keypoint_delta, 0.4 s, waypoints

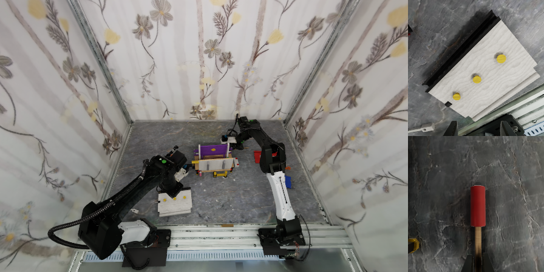R 172 873 619, -52 85 -7, -15 -1 99, 9. L -138 760 293, 1 100 0, 80 -1 -61, 39. Camera 893, 1 77 64, 100 -1 0

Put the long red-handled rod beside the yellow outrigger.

R500486500498500509502500491 L502500500501499496494499501
